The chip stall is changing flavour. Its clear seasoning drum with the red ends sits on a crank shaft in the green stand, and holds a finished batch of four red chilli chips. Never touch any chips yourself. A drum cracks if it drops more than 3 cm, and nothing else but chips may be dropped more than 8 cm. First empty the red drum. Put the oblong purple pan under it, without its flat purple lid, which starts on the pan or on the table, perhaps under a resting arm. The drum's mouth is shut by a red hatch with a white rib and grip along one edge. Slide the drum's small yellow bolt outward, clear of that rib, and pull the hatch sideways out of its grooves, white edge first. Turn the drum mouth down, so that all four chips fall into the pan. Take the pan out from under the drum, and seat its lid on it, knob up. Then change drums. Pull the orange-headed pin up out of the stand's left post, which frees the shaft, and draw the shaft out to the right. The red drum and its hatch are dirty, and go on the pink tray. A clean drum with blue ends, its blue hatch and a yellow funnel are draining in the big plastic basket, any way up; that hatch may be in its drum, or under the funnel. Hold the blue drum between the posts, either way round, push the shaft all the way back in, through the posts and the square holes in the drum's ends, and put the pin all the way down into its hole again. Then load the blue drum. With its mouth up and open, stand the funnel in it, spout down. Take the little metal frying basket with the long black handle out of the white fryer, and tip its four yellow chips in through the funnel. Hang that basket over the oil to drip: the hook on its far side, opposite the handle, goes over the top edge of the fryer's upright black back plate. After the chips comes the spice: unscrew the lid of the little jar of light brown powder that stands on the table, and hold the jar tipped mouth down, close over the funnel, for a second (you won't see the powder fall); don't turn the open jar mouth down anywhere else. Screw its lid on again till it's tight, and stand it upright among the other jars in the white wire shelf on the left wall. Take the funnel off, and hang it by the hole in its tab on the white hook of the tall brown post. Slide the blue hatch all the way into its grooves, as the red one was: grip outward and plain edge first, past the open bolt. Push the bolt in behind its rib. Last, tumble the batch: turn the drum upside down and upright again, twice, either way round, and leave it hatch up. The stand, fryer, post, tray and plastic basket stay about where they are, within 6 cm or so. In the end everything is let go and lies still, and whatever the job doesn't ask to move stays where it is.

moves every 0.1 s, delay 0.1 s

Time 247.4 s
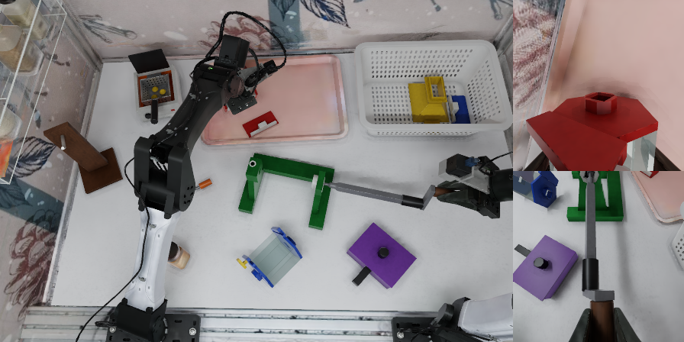C566 R579690314433573517525501597021 L473715402502585553539549422077

R496495501501501503490 L500505505
R496496501501501503490 L500503505
R497496501 L500501505
R497496501 L500500505503498500490
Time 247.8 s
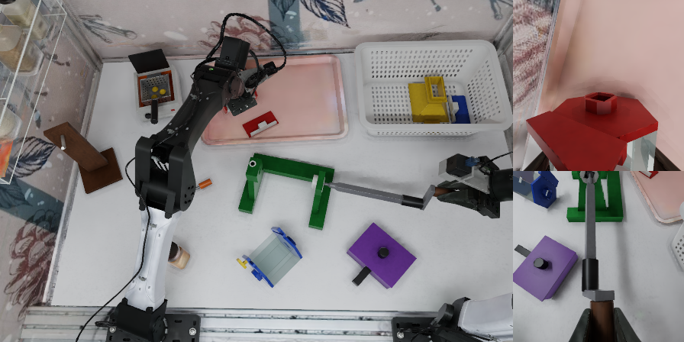C566 R579690314433573517525501597021 L472717402501585553540548422077

R497496501 L500500505503498500490
R497496501 L500500505
R497496501 L500500504
R497496501 L500500504
R497496500 L500500504
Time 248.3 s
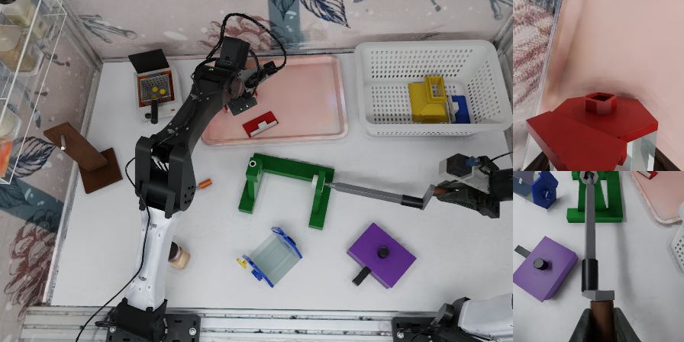C566 R579690314433572517525501597021 L472717402501585553540549422077

R497497500 L500500504
R497497500 L500500504
R498497500 L500500503
R498497500 L500500504
R498497500 L500500503
R498497500 L500501503
R498497500 L500501503
R498497500 L500501502
R498498500 L500501502
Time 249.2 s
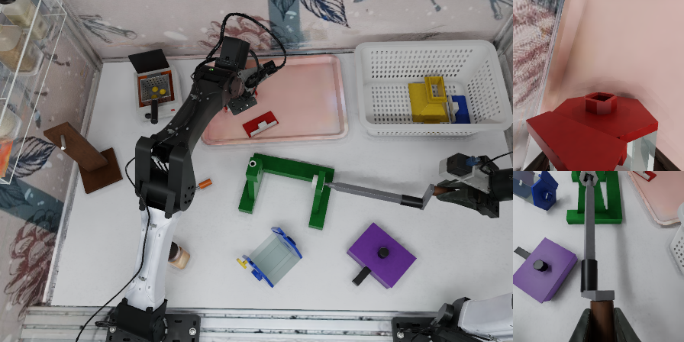C566 R579689314432572517525500597021 L472716403501584554540549423077

R498498500 L500501502
L500501502
L500501502
L500500502
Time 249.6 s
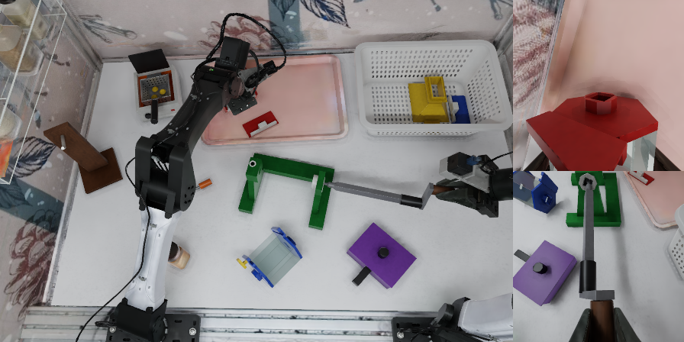C566 R578689314431570518526500597021 L472716403501584554540549423077

L500501502
L500501502
L500501502
R501501498 L500501502
R501501498 L500500502
R501501499
R501502499
R501502499
R501502499 L501502500
R501502499 L501502500500500501515
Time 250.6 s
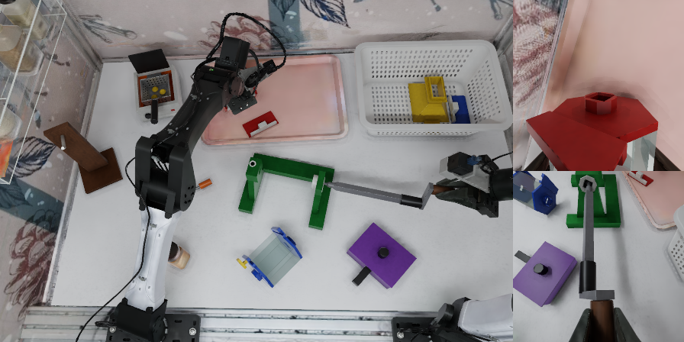C566 R578688314431570519526500597021 L472716403500584555541550424077

R501502499 L501502500499500501515
R501502499 L501502500499500500511
R501502499 L501503498
R501502499 L502504497
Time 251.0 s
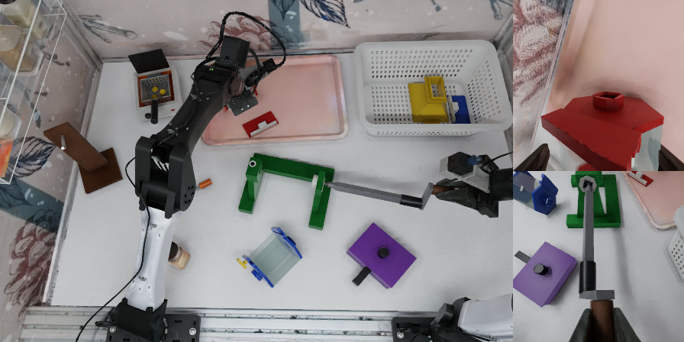C566 R578688314431570519526500597021 L472715404500583556541551425090

R501502499 L502505497
R501502499 L502501495
R501502499 L502498493
R501502499 L502488486
R501502499 L502479480
R501502499 L504465469496500498500
R501502499 L507450464495499495500
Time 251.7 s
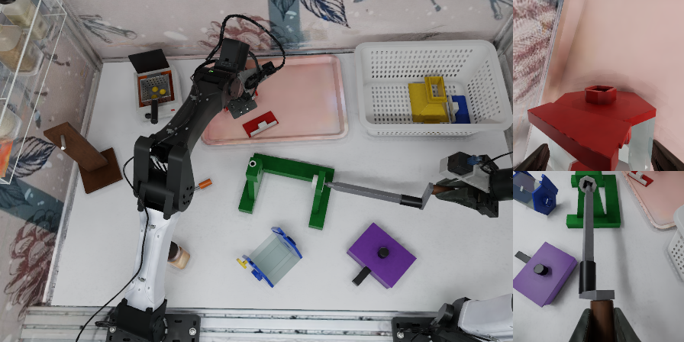C566 R578688314431570519526500597021 L471716402499584554542550424090

R501502499 L513444451490497492500
R501502499 L518448439484495489500
R501502499 L518457427478493487500
R501502499 L517462421475492486500
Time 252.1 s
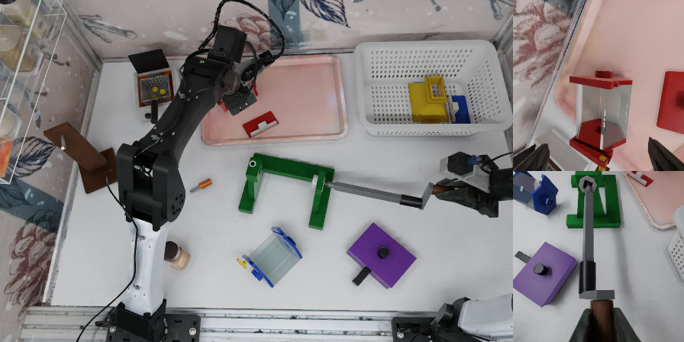C566 R578688314431570519526500597021 L473699392502586551549544425090

L514467424476493488500
L511470429478494489500
L511473433480495490500
L509481447484496492500
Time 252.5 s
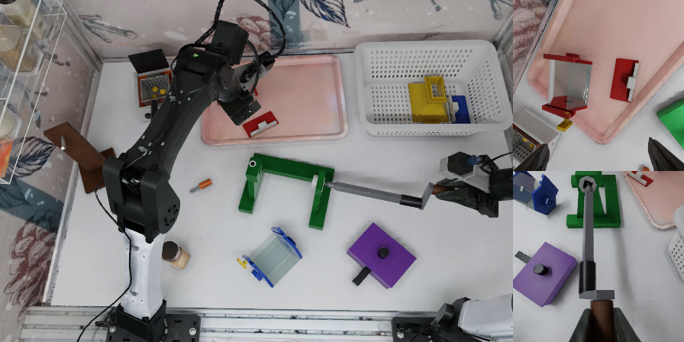C566 R578688314431570519526500597021 L475689375507593537558526423090

L509485446484497493500
L509488442483498493500
L510489436481498493500
L509490447484499494500
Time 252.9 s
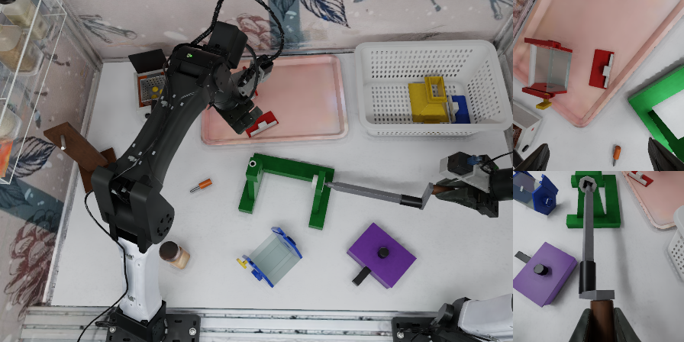C566 R578688314431570519526500597021 L477684364511595528563515424090

L509490446485499493500
L508494442484499493500
L508495434482499493500
L508492447485499494500
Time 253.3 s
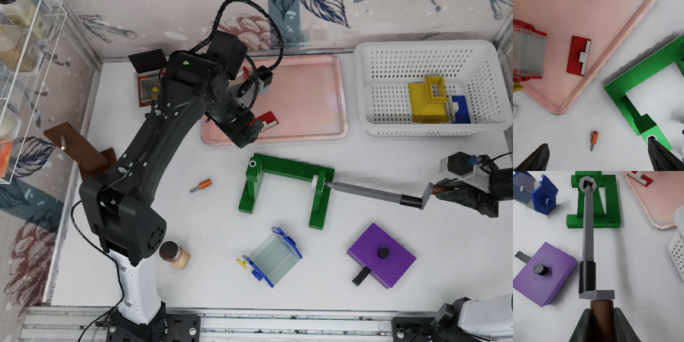C566 R578688314431570519526500597021 L478682352516597519566504425090

L508493447485499493500
L507497444484499493500
L506501435482500493500
L507497445485501494500
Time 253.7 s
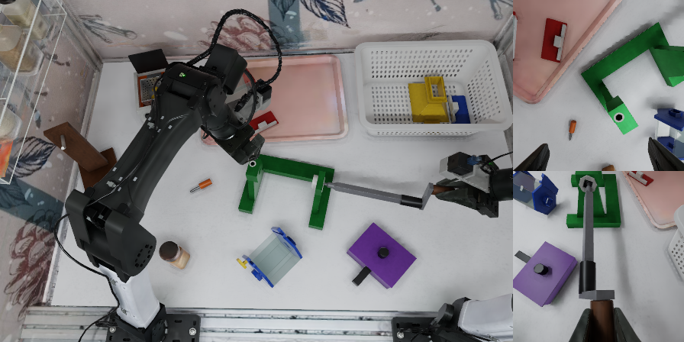C566 R578688314431570518526500597021 L479682340520597510568494427090

L506496445486500493500
L505498444485499493500
L503502436483499493500
L504499448485500494500
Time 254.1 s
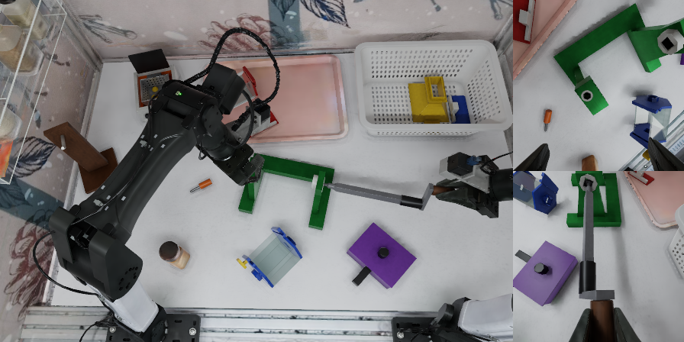C566 R578689314431570518526500597021 L480682327525597501568484429090

L506502449485500493500
L507508448485500493500
L507513444483500493500
L511517450485501491500
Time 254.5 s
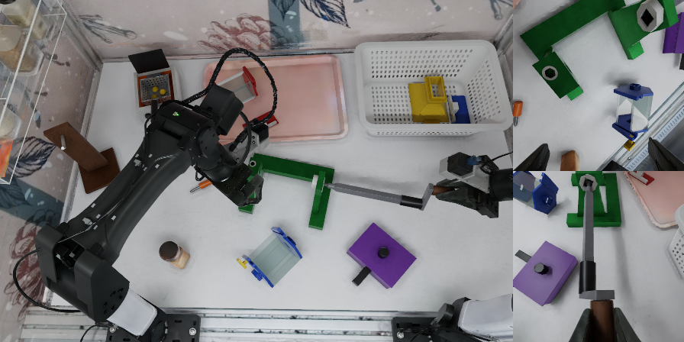C566 R578689314431570518526500597021 L480685315529595493568474432090

L515522458487501490500
L517527462488502489500
L519528466489502489500
L518525470491502489500
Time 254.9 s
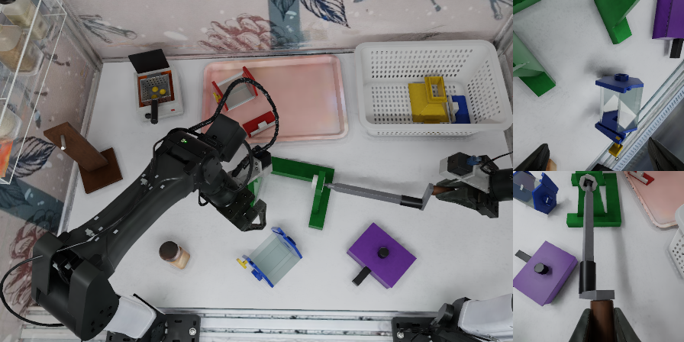C566 R578689314431570518526500597021 L483694305535592484566464435090

L517520474492502490500
L515514477493502491500
L513509480494502492500
L510507481494502494500
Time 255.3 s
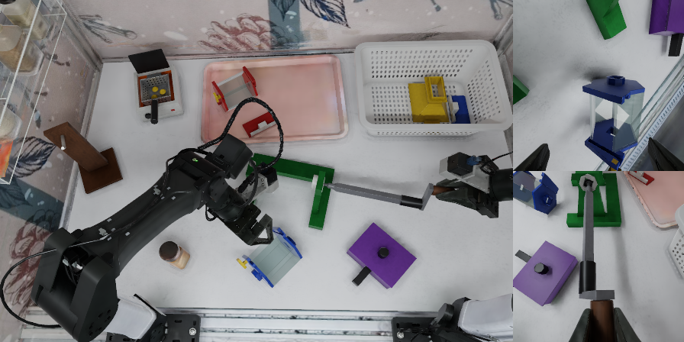C566 R578689314431570518526500597021 L486703300541589480563457436090

L509506481494502496500
L507505482494502497500
L506505481493502498500
L504506481493502498500
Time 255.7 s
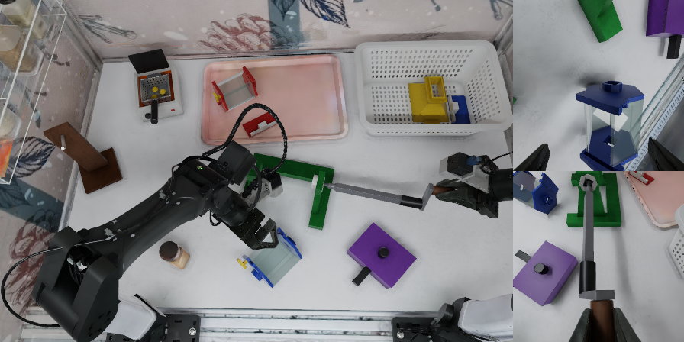C566 R578689314431570518526500597021 L489706299543588480562455435090

L504507480492502499500
L503507480492502499500
L502505481492502499500
L500505481492502500500
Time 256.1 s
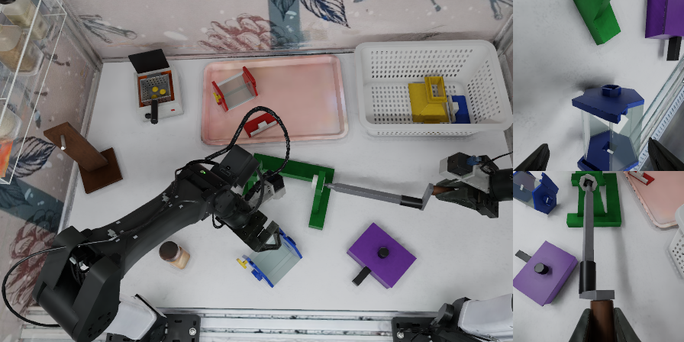C566 R578689314431570518526500597021 L490707298545588481561455435090

L499504481492502500500
L499503481491502500500
L498502481491502500500
L498502482491502501500
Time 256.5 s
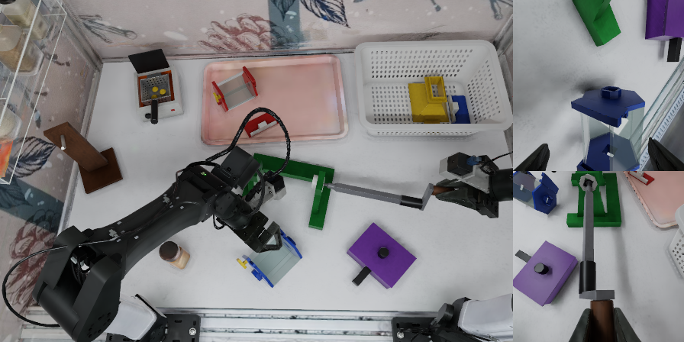C566 R578689314431570518526500597021 L491708298545587481561455435090

L498502481491502501500
L498502482491502501500
L498502482491502501500
L498502482492503501500
L498502482492503501500
L498502482492503501500
L498502482491502501500
L498502482491502501500
L498502484492502501500
L497502485493502501500
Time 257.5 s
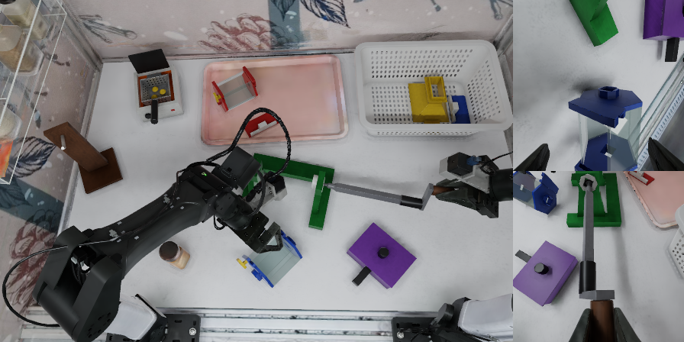C566 R578689314431570518526500597021 L491708298546587481561454435090

L497502485493502501500
L497502485493502501500
L497502485493502501500
L497503485493502501500
L497503485493502501500
L497503485493502501500
L497503485493502501500
L497503485493502501500
L497503487494502501500
L498502491495501501500
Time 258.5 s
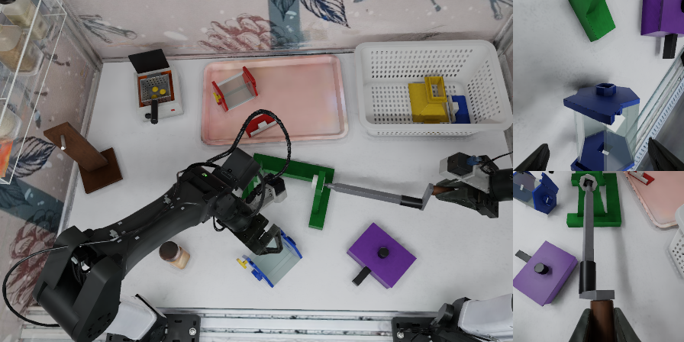C566 R578689314431570518526500597021 L491708296545586478560452436090

L499501495
L499501497
hold
hold
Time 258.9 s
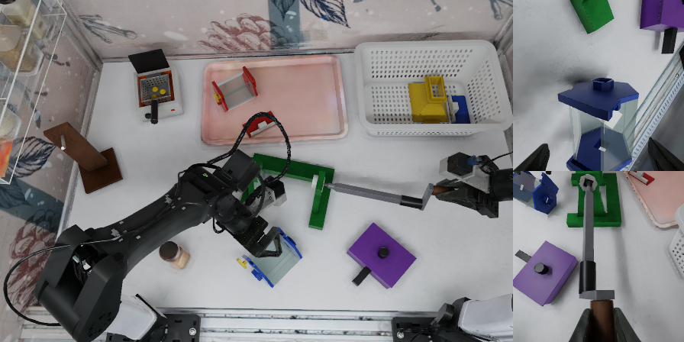C566 R578689314431570518526500597021 L491708294545586475560450438090

hold
L500502499
L501503498
L503508497
L506511496
L509515496
L511516497
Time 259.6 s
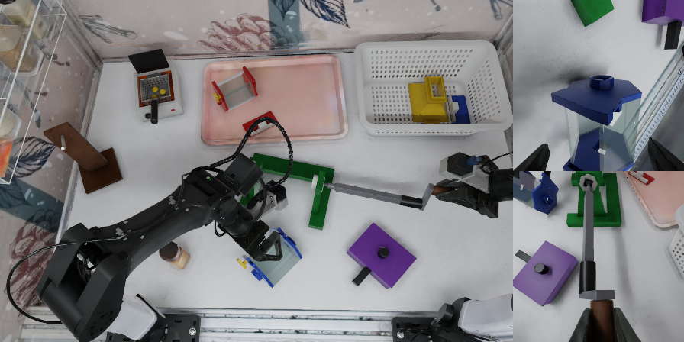C566 R578689314431570518526500597021 L491710292544586473560450437090

L509512500
L509510502502499499500
L508508504503499499500
L508508503
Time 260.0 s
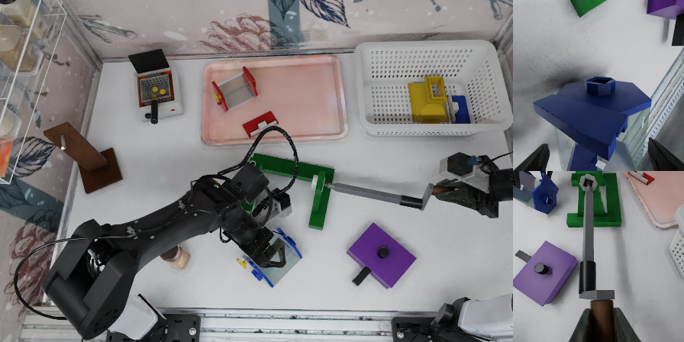C566 R578689314431570518526500597021 L493715290543586472559450437090

L506507503
L506507503
L505508503
L505507503
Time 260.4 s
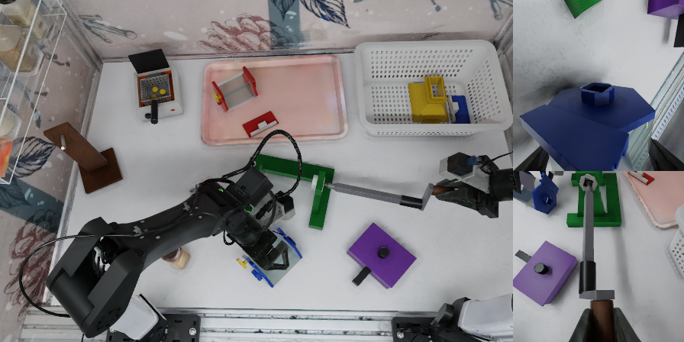C566 R578689314431570518526500597021 L494717289543586472559450437090

L503506503
L503504504
L502503504
L502502504
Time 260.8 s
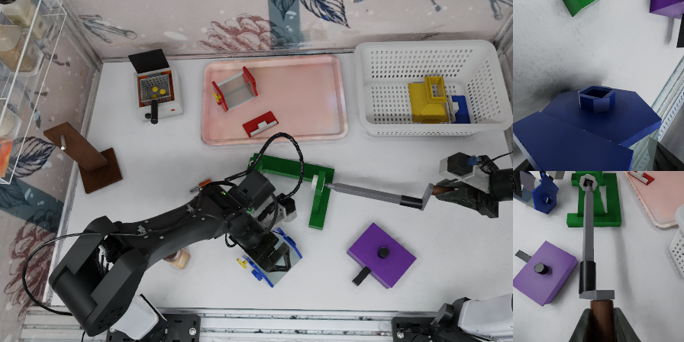C566 R578689314431570518526500597021 L495718288544586472559449437090

L501502504
L501502504
L500502504
L500502504
L500502504
L500502504
L500502504
L500502504
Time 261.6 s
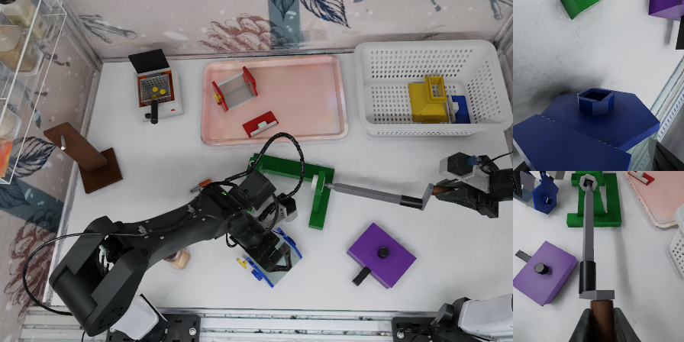C566 R578689314431570518526500597021 L496718288544585472559449437090

L499502503
L499502502
L499501502
hold
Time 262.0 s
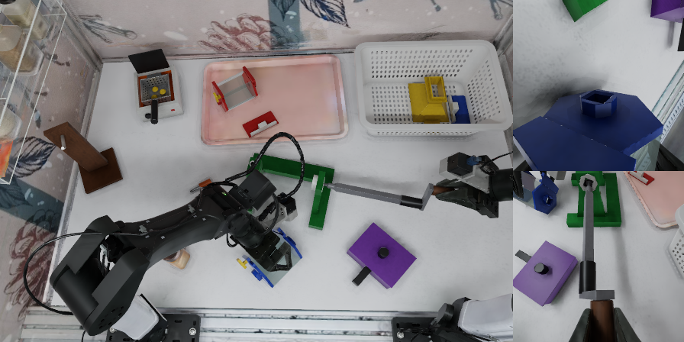C566 R578689314431570518526500597021 L496719289544586473559450437090

hold
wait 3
L500500501500500500460
L500500501500500500460
L500500501500500500460
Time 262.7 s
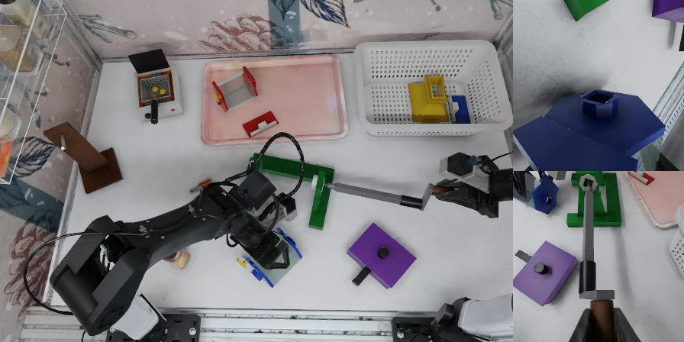C566 R578689314431570518526500597021 L496719289544586473559450437076

L500500501500500500460
L500500501500500500460
L500495501
L500490501
L500477502
L501463504501501499490
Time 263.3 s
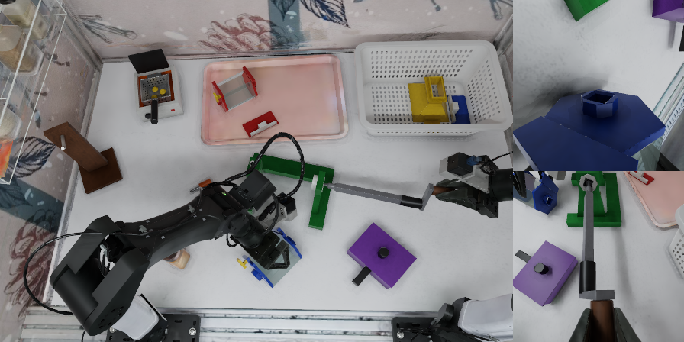C566 R578689314431570518526500597021 L495719289543586473560451437076

L504444511505506499490
L507429519510511497490
L508427525515517497490
L505433525516521499490
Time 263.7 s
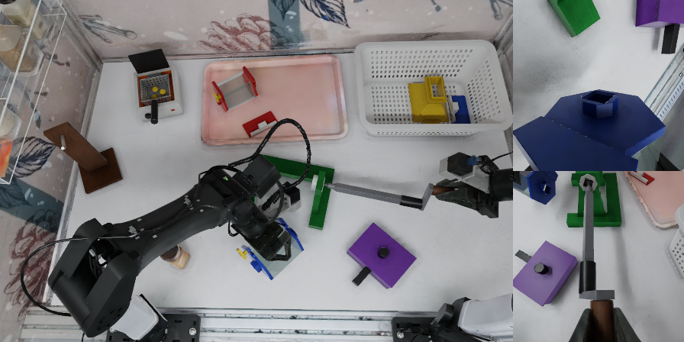C566 R578689314431570518526500597021 L497707293540588475557455432076

L500444523516523501490
L498454522515524504490
L497461522515525505490
L497462524515525505490
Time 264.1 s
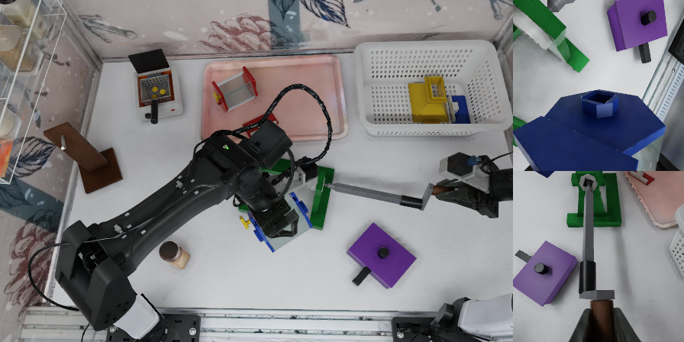C566 R578689314431570518526500597021 L501690303536592484541468414076

L498460525516525504490
L499460526517525503490
L498467527517525503490
L498474527517525503490
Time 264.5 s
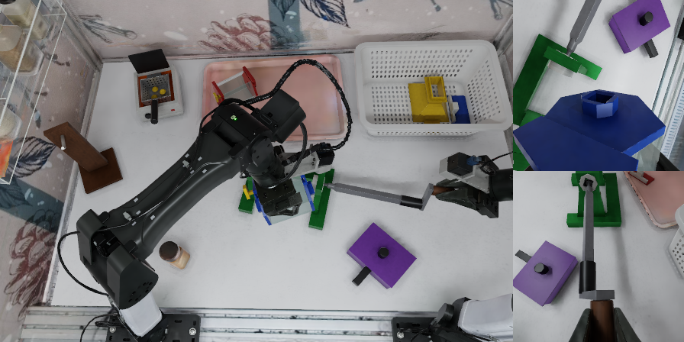C566 R578689314431570518526500597021 L504679312530595492520485403076

L498484528517525504490
L498491530517525504490
L500497530517523503490
L501500531518522501490
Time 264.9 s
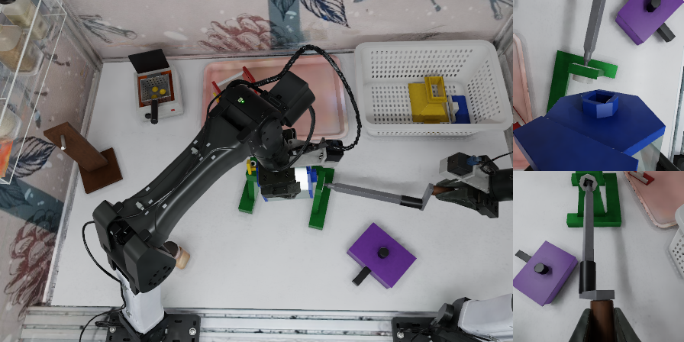C566 R578689314431570518526500597021 L505677320525597499497499400076

L502503527516518500490
L503505525514515498490
L502505518510510498490
L502505514507506498490
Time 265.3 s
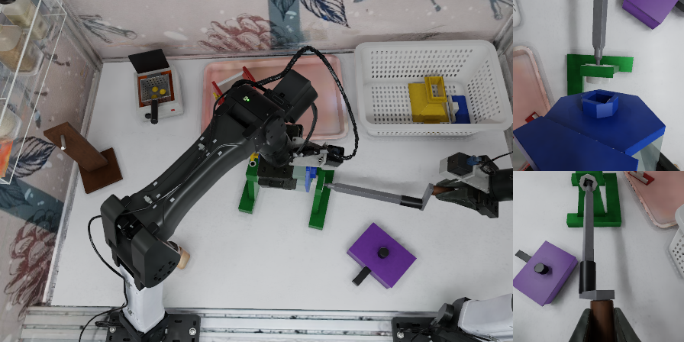C566 R578689314431570518526500597021 L505681326523597505480510403076

L502502511506504497490
L503502509505502496490
L502501508505502496490
L502497508505501496490
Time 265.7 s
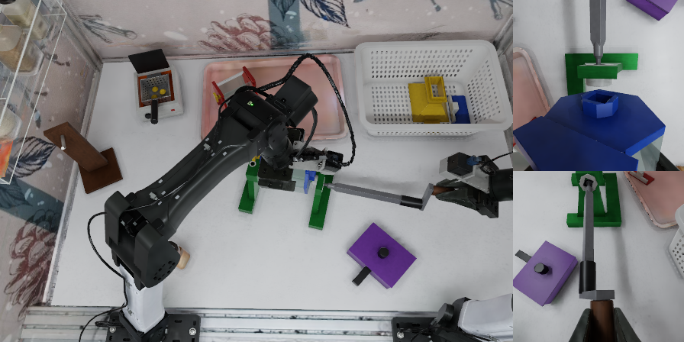C566 R578689314431570518526500597021 L506686327522597506476511404076

L502494509505501495490
L502493508505500495490
L501491507505500496490
L501489506505500496490
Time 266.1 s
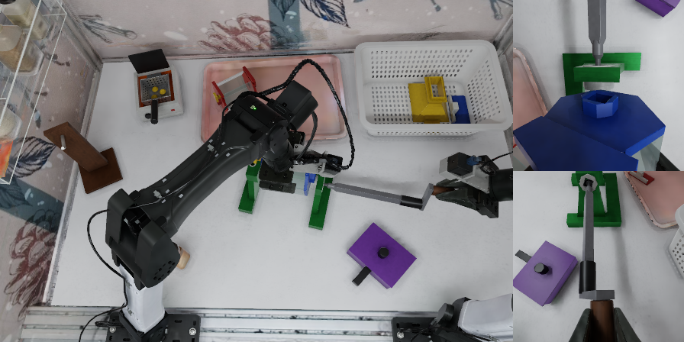C566 R578689314431570518526500597021 L506690327522597506475511404076

L501487507505500495490
L501487506504500495490
L501485505504500496490
L501484505504500495490
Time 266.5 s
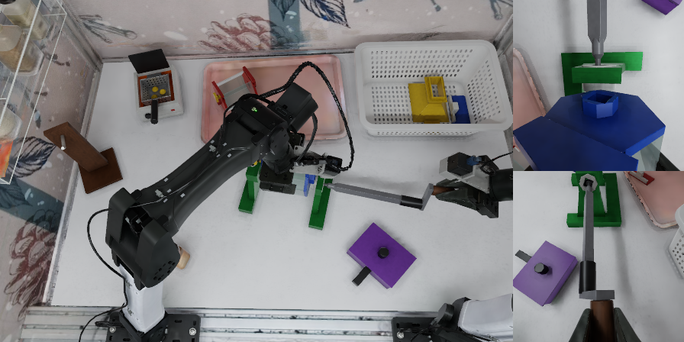C566 R578689314431570518526500597021 L506691328522597506475511404076

L501484505504500495490
L501484505504500495490
L500484505504500496490
L500484505504500496490
L500484504504500496490
L501484504504500496490
L501484504504500496490
L500484504504500496490
L500484503504500496490
L500484503504500496490
L500484503504500496490
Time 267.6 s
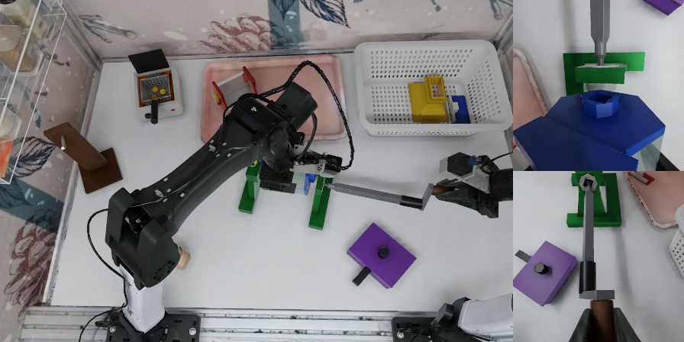C566 R578689314431570518526500597021 L506691328522597507476512404076

L500484503504500496490
L500484503504500496490
L500485503503500496490
L500487502503501497490
L500488502502501497490
L500488501502501497490
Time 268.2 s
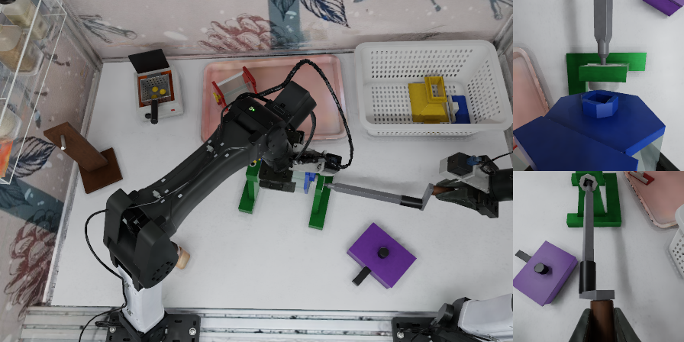C566 R578689314431570518526500597021 L506690329523597508476514404076

L501488501502500497490
L501488501502500497490
L501488501502500497490
L501488501502500497490
L501488501502500497490
L501488501502500497490
L501488501502500497490
L501488501502500497490
L501489501502500497490
L501490501502500498490
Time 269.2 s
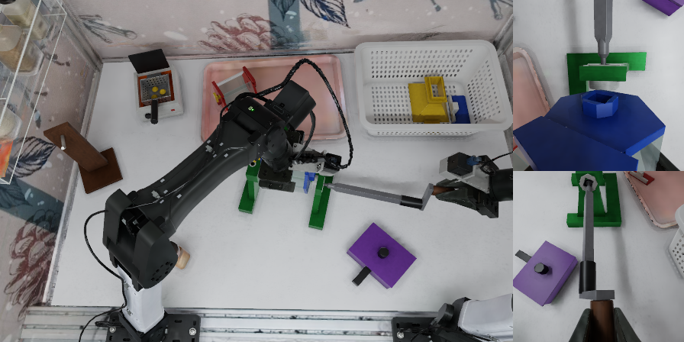C566 R578689314431570518526501597021 L506689329523597508475514404076

L501493501
L502496501
L502497501
L502497501
L502497501
L502497501
L501498501
L501500501
L501504501
L501507501
L500510501
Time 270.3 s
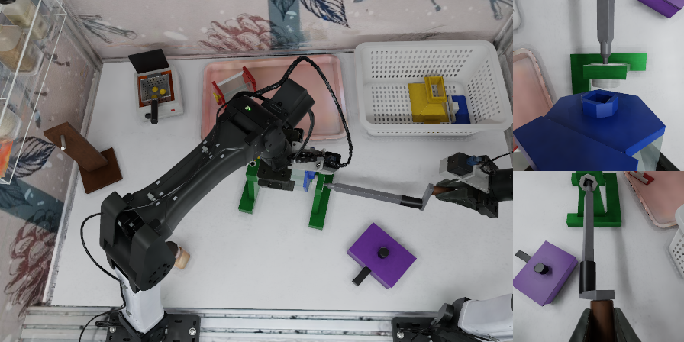C566 R578689314431570518526501597021 L506688329525596510476516404076

L498514500
L495513500
L493510501
L494508502501501500490
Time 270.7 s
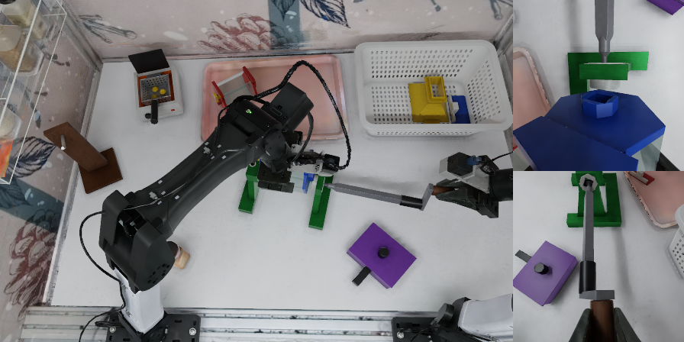C566 R578689314431570518526501597021 L505691329524597509476515404076

L495508501
L497511500501501502490
L498514500501501503490
L498516500501500505490
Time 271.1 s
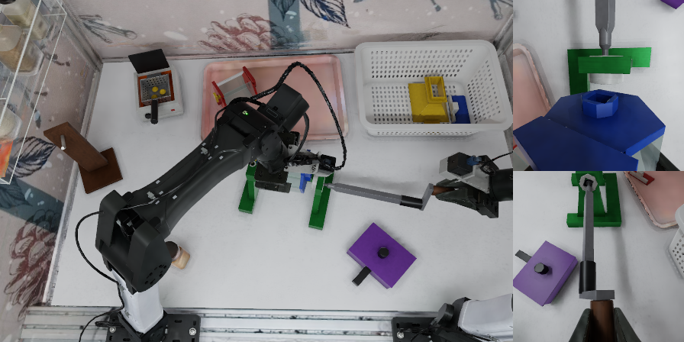C566 R578689314431570518526501597021 L504692330525596510476516404076

L498519500501500506490
L498521499501500506490
L498524499500500507490
L497522499500500507490
